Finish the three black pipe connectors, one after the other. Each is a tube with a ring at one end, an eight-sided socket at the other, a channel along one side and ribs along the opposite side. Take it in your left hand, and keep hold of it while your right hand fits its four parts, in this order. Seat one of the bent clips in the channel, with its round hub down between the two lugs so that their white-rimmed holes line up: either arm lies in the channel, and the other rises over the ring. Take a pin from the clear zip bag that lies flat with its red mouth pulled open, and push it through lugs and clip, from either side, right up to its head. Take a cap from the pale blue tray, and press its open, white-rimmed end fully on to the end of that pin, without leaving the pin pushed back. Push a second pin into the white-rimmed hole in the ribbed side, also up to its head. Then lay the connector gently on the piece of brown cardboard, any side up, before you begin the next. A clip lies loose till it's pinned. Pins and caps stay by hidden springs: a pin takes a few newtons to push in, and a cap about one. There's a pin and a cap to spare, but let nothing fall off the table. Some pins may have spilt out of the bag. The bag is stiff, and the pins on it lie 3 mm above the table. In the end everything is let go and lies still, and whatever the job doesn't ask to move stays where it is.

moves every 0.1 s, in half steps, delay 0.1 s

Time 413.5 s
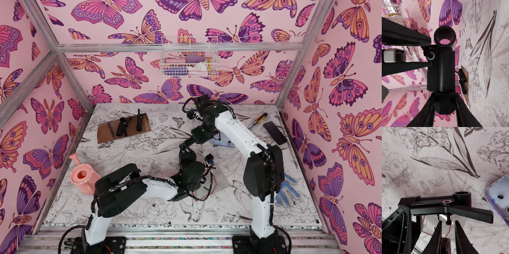C552 R508681372473595514579513560019 L485683371479503598492600495030

L496502500
L496502500
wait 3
R500498500500500500482
R500498500500500500482 L496502502
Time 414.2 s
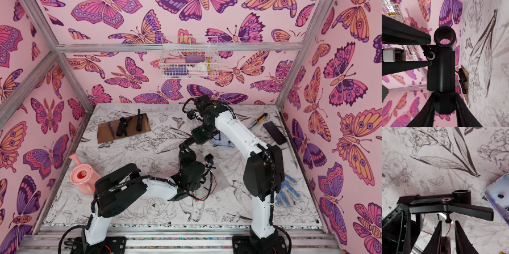C552 R508681372474596513579513560012 L485683371479503598492600495030

R500498500500500500495 L497502501
hold
L502502497
L507502493
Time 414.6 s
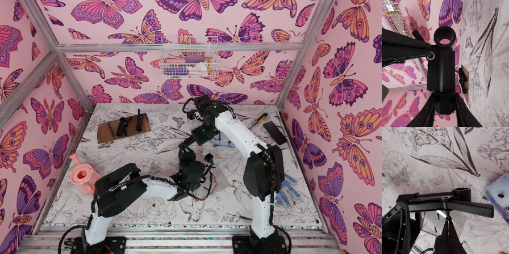C552 R508681371474596513579513560000 L484683372478503598492600495030

L508502491
L511502490
R498498503 L513502491500504500490
R497496505503500502500 L515502491500506500490
R492494509505498503500 L528502487500512500490
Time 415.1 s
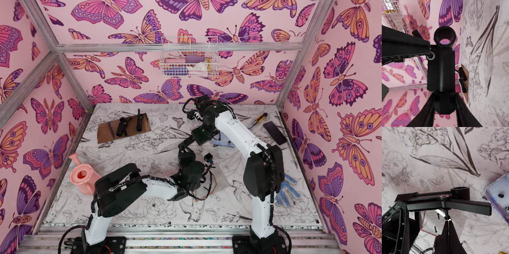C552 R508681371474596513579513560000 L484683371477503597492600495030

R488492516508498505500 L537502483498516499490
R482486524512498508500 L547504478498522499490
R476482530515498510500 L557504475497526501490
R476482530515498510500 L558504473498526499490
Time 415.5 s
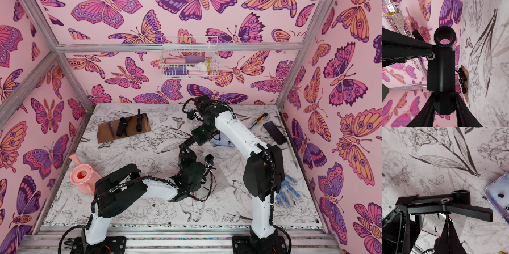C552 R508681371474596513579513560000 L485683371478503598492600495030

R476482530517498511500 L559504471498526499490
R476482530517498511500 L558504473498526499490
R476484530515498510500 L554504475498524499490
R476484530515498510500 L552504474498524499490
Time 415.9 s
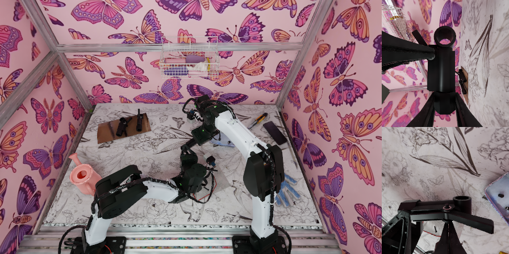C552 R508681371474596513579513560000 L487683369480503598492600495030

R476482530515498510500 L555504474498524499490
R476482530515498510500 L552504474498524499490
R476482530517498511500 L551504476498524499490
R479486525513498509500 L540502483498518499490
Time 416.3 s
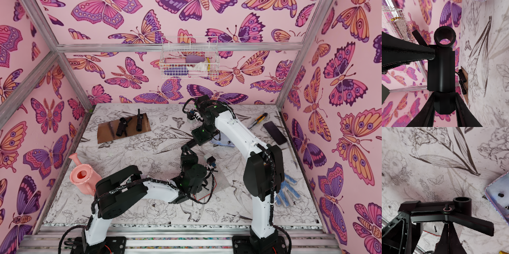C552 R508681371474596513579513560000 L487683369481503598492600495030

R484488521512498508500 L529502488498514499490
R486490517510498506500 L523502491500510500490
R489492514508498505500 L516502494500508500490
R490492512507498504500 L512502496500506500490
R492494509505498503500 L506502499500504500490
R494496506 L502500501500502500490
R495496504503500502500 L498500503500500500490
R498498503 L498500503
R498498503
R496498502
R498498503
R498496503
R498496503
R498496503
R498496503
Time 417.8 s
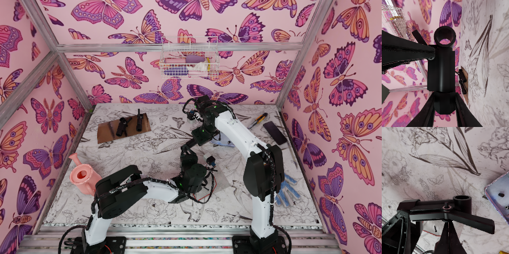C552 R508681371474596513579513560000 L487683369481503598492600495030

R496496502
R498496503
R496494502
R498494503
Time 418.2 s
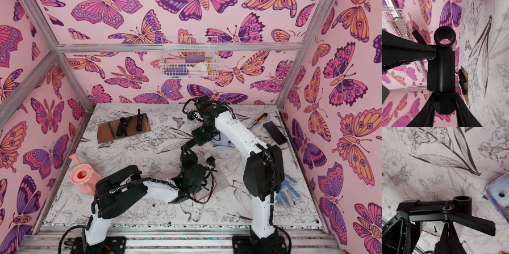C552 R508682371474596513579513560000 L487684369481503598492600495030

R498492503
R498494503
R501476498502500501500 L498500499498498499490
R504458493 L494500498498498496490
R509440489 L488500497494498491490
R511432486 L481498497491498487490
R530452498497506501500 L473492497487496482490
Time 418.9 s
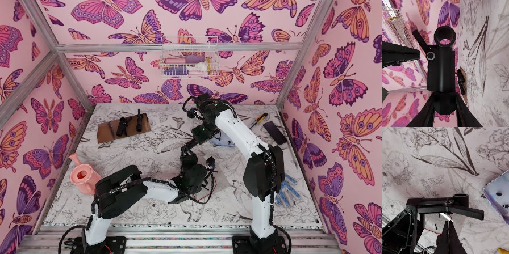C552 R509679371474596513579513560000 L487685369481505598492599494030

R547472511494512501500 L466488497485496479490
R560502529496516502522 L463488498483496475490
R566528542493518503522 L466492497480496473490
R558548547492518505516 L468494498478494472490
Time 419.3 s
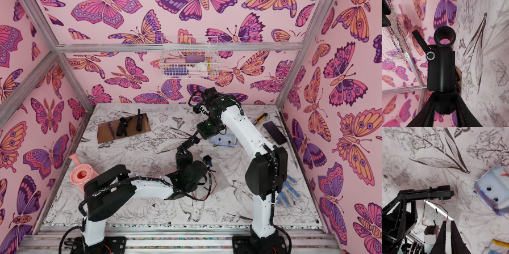C552 R515673373475596514583513554014 L482685369481514597501599486030

R531544534494510506500 L478492498484494478490
R526552538494510506500 L481486500482494476490
R531552544495512508500 L481484500481494474490
R539558554495514508500 L477478502481494471490
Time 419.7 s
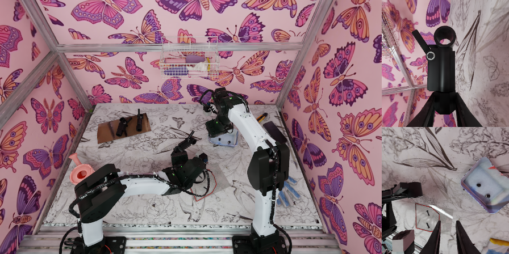C552 R523679379477596514587515547022 L478688369481526595511596475030

R532550542496512507500 L481474500487494475490
R534550543496512507500 L484474499486494474490
R533548545497514508500 L486476500484496473490
R538556553496516509500 L483472504481494471490
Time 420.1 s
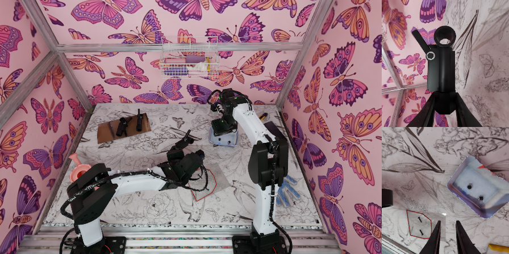C552 R530686385477596514591516539022 L476688369483537591522592467030

R530546543496512509500 L484470502486494477490
R530546550497512508500 L486468503482494472490
R524542556502512508500 L486470500478494467490
R513532551502508508500 L484472502481494471490
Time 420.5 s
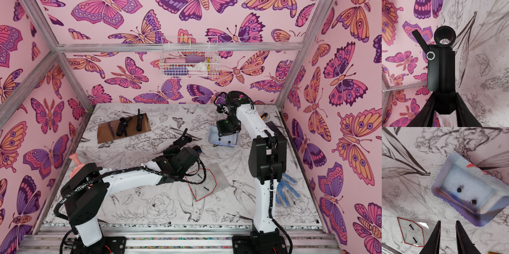C552 R537694389477597512593519532022 L474688369485546588531586460030

R502538544502506508500 L483468501478494467490
R494538543503502507500 L484468499475494465490
R492526535503502507500 L483468501469494459490
R493514526503502507500 L483464504469492456490
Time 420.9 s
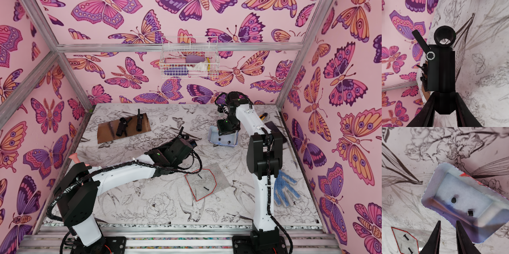C552 R538700396476596513594519529022 L471688370491560580546574450030

R496504517503502507500 L486466500467494455490
R496498514503500507500 L489468495465494454490
R497498512501500506500 L490470494463496455490
R497498512 L493468493463496455490
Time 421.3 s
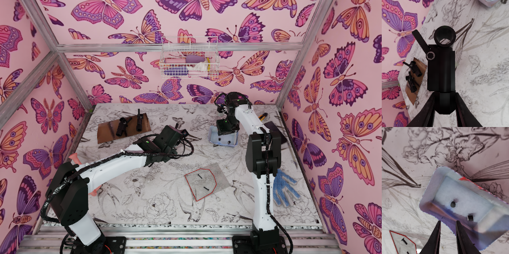C552 R537702397476596513594520529022 L468687372501573568562554442030

R496502509 L495466492466496457490
R497508505 L498466489469498459490
R498510503 L500470488474500467490
R499510502 L500468488476500468490
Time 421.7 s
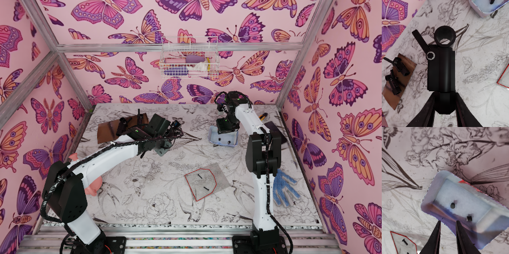C552 R537700398476596515594519530022 L466686372514582556572531438030

R498510503 L501466491477498469490
R498508503 L503468492481498474490
R498510503 L503472492484500478490
R498508503 L505478492488502485490
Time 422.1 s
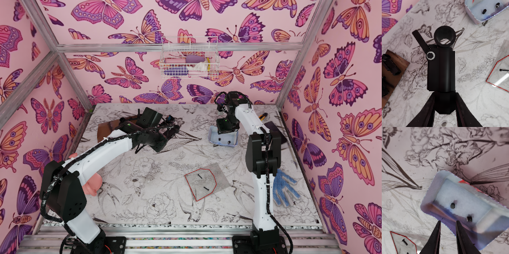C552 R537701398476596515594519529022 L465683372523584548576515437030

R498508503 L505482492490502489490
R498508503 L506484494493500493490
R498508503 L505486496496500495490
R498508503 L504486498
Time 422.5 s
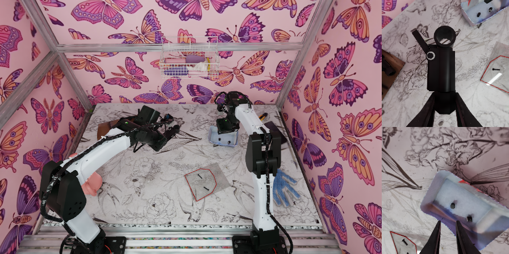C552 R537701398476596514594519529022 L466683371528585545577509436030

R498508503 L502488497
R498508503 L501488498
R499508502 L501488498
L501488498
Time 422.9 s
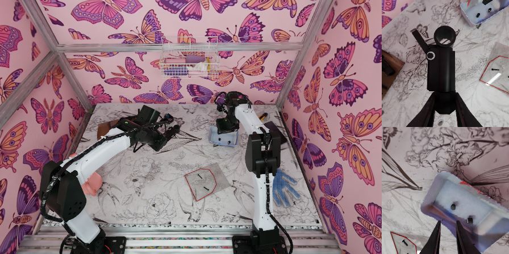C552 R537701398475596514593521529022 L466683371528585545577509436030

L501488498
L501488498
L501488498
L500490500
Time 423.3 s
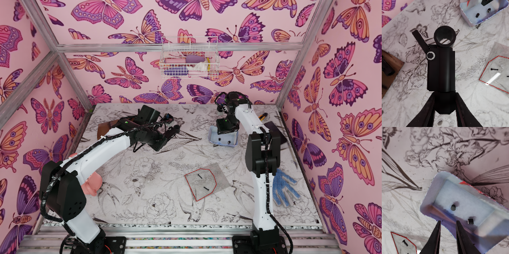C552 R537702398474596514593521529022 L466682371528585544577508436030

L500496500
hold
hold
hold
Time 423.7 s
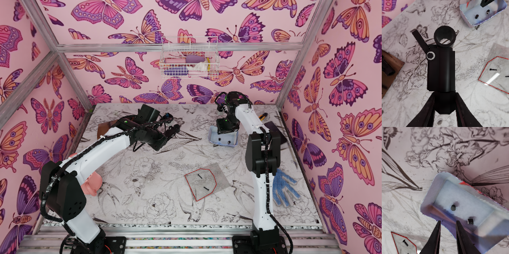C552 R537702399474595514593522529022 L466681371528585544577507436030

R502520501496502500500
R502540501492502497500
R503540499492502497500
R504542498489502498500
R503534499492502497500
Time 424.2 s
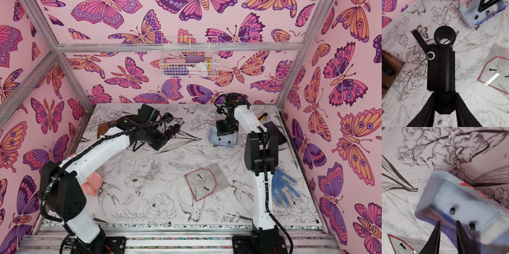C552 R537707399474596510593522528022 L466681371529585544577507436030

R503530502494502498500
R504528498494502498500
R504522498495502497500
R503518499
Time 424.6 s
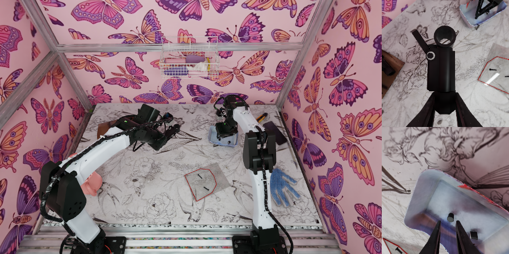C552 R537712399474596507593523527022 L466681371529585544577507436030

R502518501495502497500
R502518501
R503520499
R504516493495500497500
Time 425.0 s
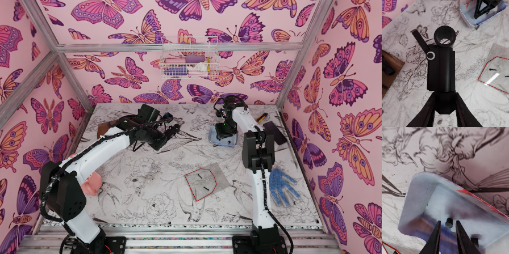C552 R537714399475597506594523526022 L466681371529585544577507436030

R503510495
R503510495
R503506495
R503504495
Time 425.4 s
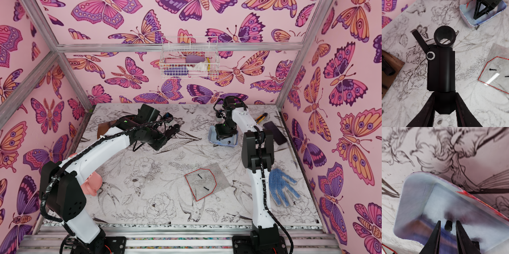C552 R537715399475597505594523526022 L466681371529585544577507436030

R503502495
R503502495
R503502495
R503502495
R503504495
R503504495
R503504495
R503504495
R504506493
R505506492495500497500
R504506491
R504506493
R503504495
R504504498
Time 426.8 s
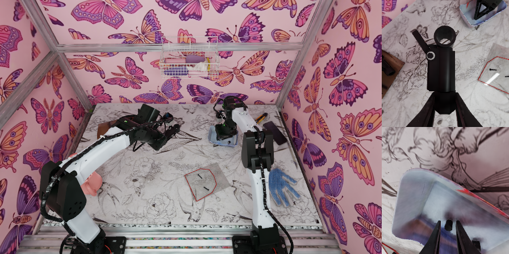C552 R537715399475597503594523526022 L466681371529585544577507436030

R504504498
R504504498
R502504497
R504504498
R504504498
R504504498
R504504498
R504504498
R504504498
R502502497499500497478
R502502497499500497478
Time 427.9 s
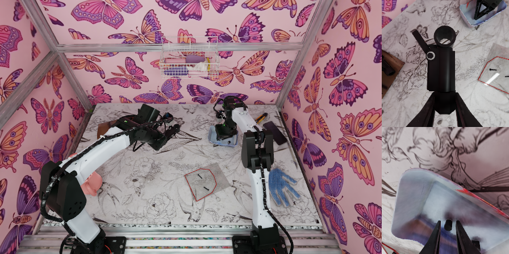C552 R537715399475597503594523526016 L466681371529585544577507436030

R501502498500500500491
R499500497500500500491
R499500497500500500491
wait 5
R499470497 L496498500490496494490
R499442497 L492496502483490486490
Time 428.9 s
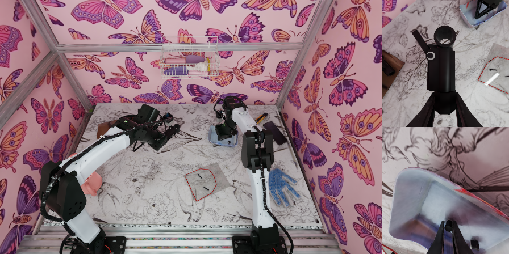C552 R538716399476597503594522526011 L466681371529585544577507436030

R499422497 L490496501478488483490
R483404496511498509491 L489498495471486479490
R468406487515498517491 L492500490466486476490
R466420478514496519491 L496502488470488481490
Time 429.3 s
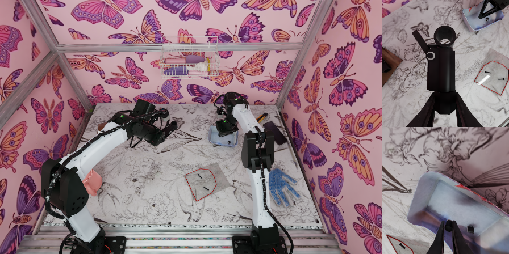C552 R538709399476597504594522526011 L465679373532586540581497441030

R445418486529494528491 L495502485466488478490
R424422492542492539491 L495500482462486473490
R407428490547490545491 L493498486458484469490
R396424502554490549491 L490498486454482468490
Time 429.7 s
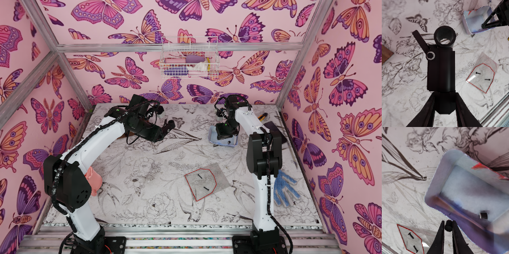C552 R534704390467594507591529528011 L463678373540587530584478451030

R395420516561490553491 L494498484452482467490
R398416515563490554491 L497496479453484465490
R398412515563490554491 L496496476453484465490
R398406515563488554491 L496492476452484464490
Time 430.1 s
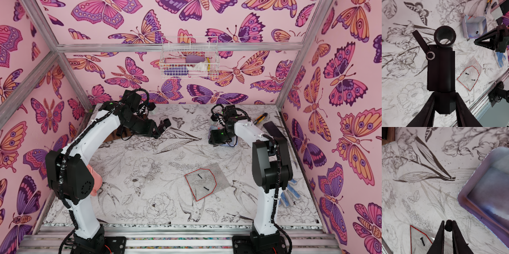C552 R522702384450584522584541537011 L461677374550584519584457467030

R396402514564488555491 L497490482452484464490
R396400510564488555491 L499490480452484464490
R399396506564488555491 L499490480452484464490
R400390505566488557491 L500488478451482461490
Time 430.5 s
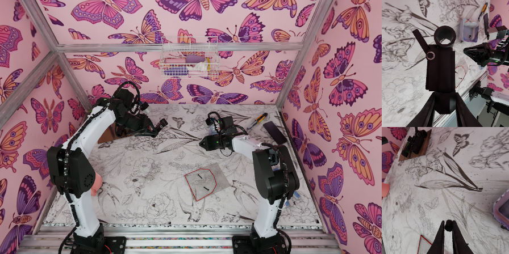C552 R509701380434567534573548548010 L459675375562578509579440487030

R402384504566488557491 L499486480451482461490
R405380501568488558491 L499484480451482461490
R405376496568488558491 L499484483451482461490
R408382491568488558491 L501482484452482460490
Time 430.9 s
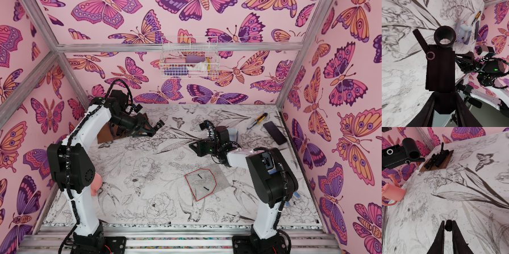C552 R497697377421543543561551561010 L458673375573569502568428508030

R412396486564488555491 L500482486450482459490
R418404480560488555491 L499480487450482459490
R423406494552492548491 L497482486450482459490
R430408505547496542491 L497480486450482459490
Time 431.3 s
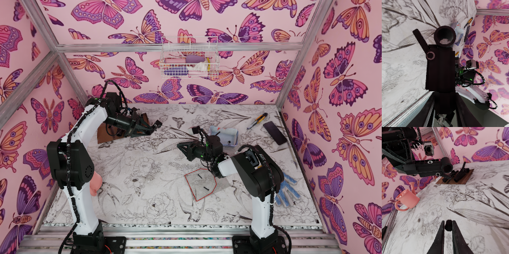C552 R482693374412516544546548575010 L456671376583556500554421529030

R452414512539500532491 L501482484461488468490
R460418522531502525491 L506488480460490470490
R468430524524504518491 L509496479459492471490
R467444526519502515491 L509498479459492471490
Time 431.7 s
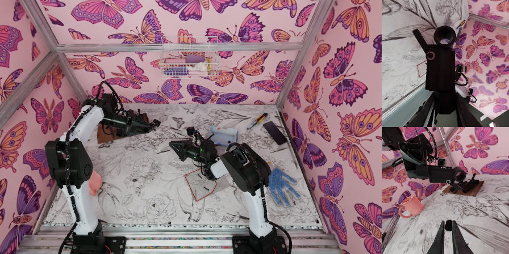C552 R475688375410502543540544580010 L455667377589546500541419542030

R471458519514502511491 L505500482464492475490
R481466511512500510491 L510500480471496479490
R488468507511500509491 L517500480478500483490
R492466505511500509491 L524496477481504485490
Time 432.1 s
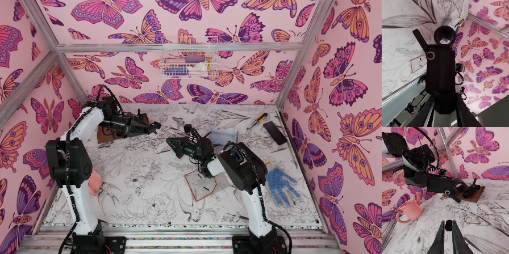C552 R471687378410499544540543581010 L455666377592539499534422553030

R492462505511500509491 L525498476483504486490
R492462505513500509491 L528500475483506486490
R492462505513500509491 L529502473483506486490
R492462505513500509491 L523502475484504488490
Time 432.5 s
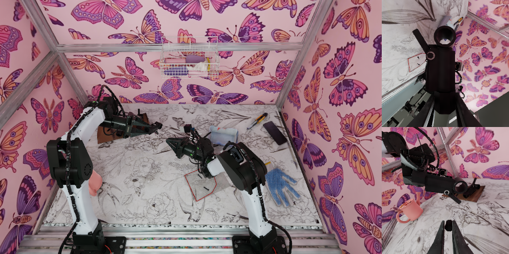C552 R471687378410499544540543581010 L457665376593537497532422554030

R492462505513500509491 L517504478485504490490
R492462505513500509491 L513502480487502491490
R492462505513500509491 L512498481487502491490
R492462505513500509491 L512498481487502491490
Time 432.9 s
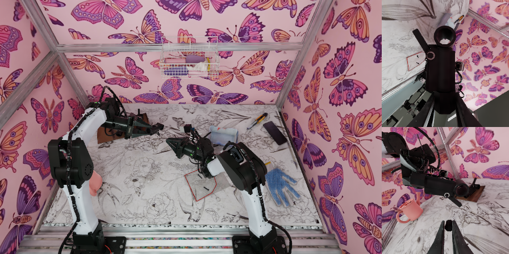C552 R471687378410499544540543581010 L458666376593536496532423555030

R492462505513500509491 L512498481489504491490
R493466503512500508491 L512498481489504491490
R494478501508500505491 L512498481489504491490
R497490498 L512498481489504491490
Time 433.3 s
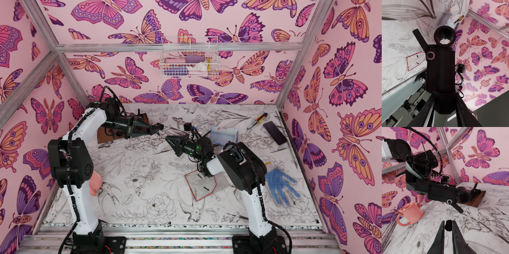C552 R471684379410495544539541583010 L458666376593536496532423556030

R498496499 L512498481489504491490
L512498481489504491490
L509498482490502494490
L506502487492502495490
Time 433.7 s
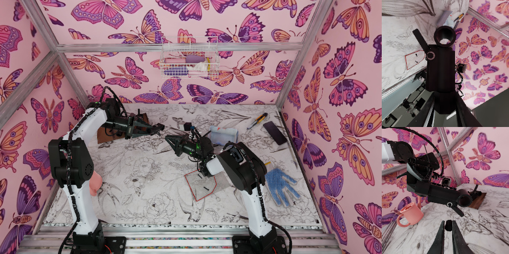C552 R471683379410494544538540583010 L459665375594534495530424557030

L504502491495500497490
L502500494
L500502496
hold
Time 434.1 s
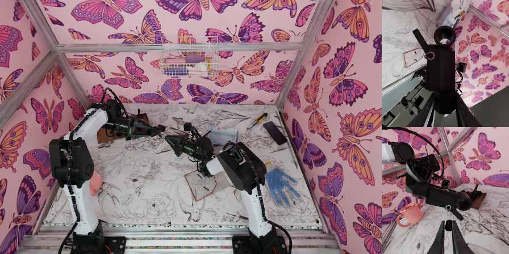C552 R470683379410494544538540583010 L459666374594532494530424558030

hold
hold
hold
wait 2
L499496497
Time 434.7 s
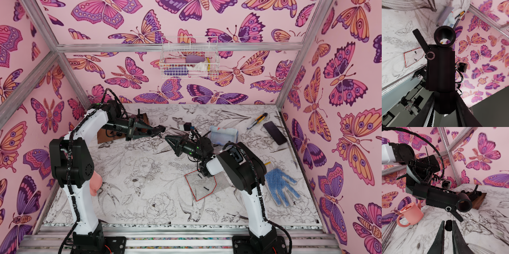C552 R470683379410493544538540583010 L459666374595532494529425559030

L499494497
L499494497
L500492500
L500492500
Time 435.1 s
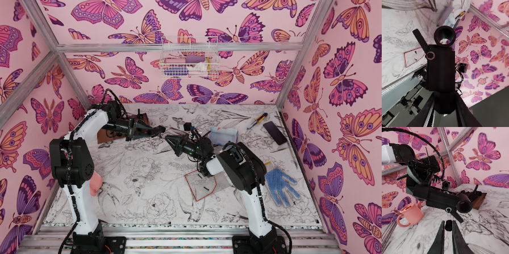C552 R470683379410493544538540583010 L459666373595532493529425559030

R494498501 L504492498500502500490
R492498502 L508492495
R488498504502498501491 L512492493502504501490
R490500505 L513492491
R493504503 L508492495
R497504501 L504492498
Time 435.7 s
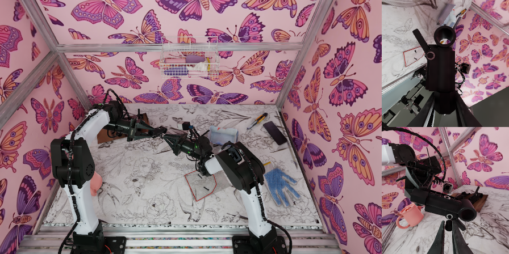C552 R469682379410492543537539584010 L461666373594532492530425559030

L500492500
L498492499
L498492499
L498492499
L498492499
L498492499
L498492499
L499492497
L498492499
L498492499
L498492499
R498506499 L501492498
R498510499 L502492497502502501490
R498510499 L502492497
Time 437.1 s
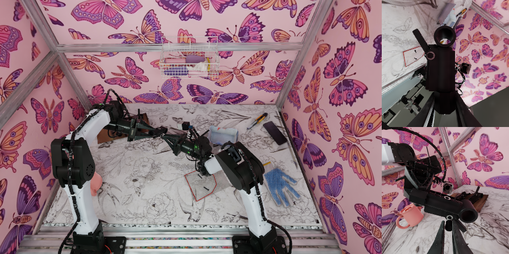C552 R468682379410492543537539584010 L461666373594532492530425559030

R499504497 L502492497
R499498497 L503492499
R499496497 L502492501
R499496497 L502492501
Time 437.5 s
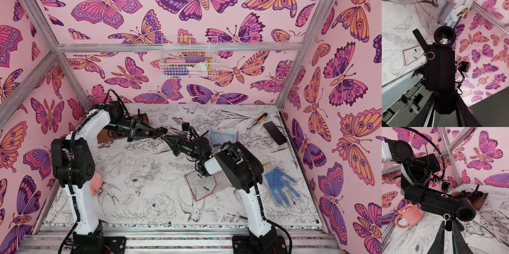C552 R468684379410493543537540584010 L461666372594532491531426560030

R499496497 L502492501
R499496497 L502494501
R499496497 L502494501
R499496497 L502494501
R499496497 L502494501
R501496498 L502494501
L502494501
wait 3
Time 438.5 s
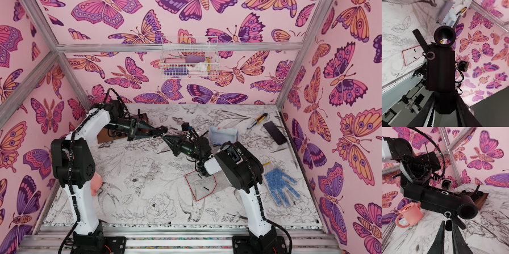C552 R468683379410493543537540584010 L462665372594532491531425559030

hold
R501490498
R501482498505500503491
R500484500
R500484500
R500490500
R500494500500500500491
R500496500
